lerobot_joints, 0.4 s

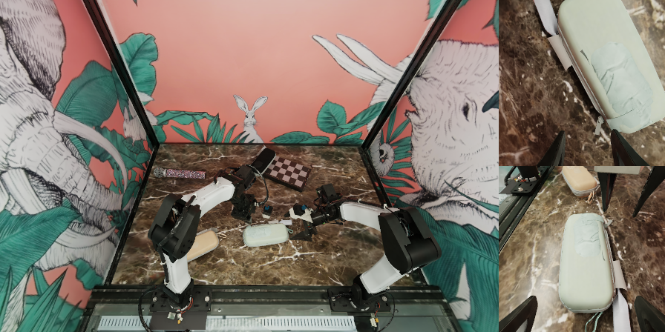R joints 16 94 45 -25 -58 -70, 235 -86 75, -10 85 -52, 99 9 -4, 93. L joints -31 104 75 -52 20 78, 278 67 71, -7 -37 -93, -94 34 -7, 44. Camera -129 87 894, 63 -2 -78, 0 -100 2
{"right_j1.pos": 16.3, "right_j2.pos": 93.5, "right_j3.pos": 44.6, "right_j4.pos": -25.2, "right_j5.pos": -57.6, "right_j6.pos": -70.2, "right_grip.pos": 99, "left_j1.pos": -31.4, "left_j2.pos": 104.5, "left_j3.pos": 74.7, "left_j4.pos": -51.5, "left_j5.pos": 19.5, "left_j6.pos": 77.7, "left_grip.pos": 47}

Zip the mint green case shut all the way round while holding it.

{"right_j1.pos": 16.9, "right_j2.pos": 94.1, "right_j3.pos": 44.1, "right_j4.pos": -24.7, "right_j5.pos": -61.4, "right_j6.pos": -73.0, "right_grip.pos": 99, "left_j1.pos": -29.6, "left_j2.pos": 109.2, "left_j3.pos": 81.0, "left_j4.pos": -63.0, "left_j5.pos": 15.8, "left_j6.pos": 93.8, "left_grip.pos": 42}
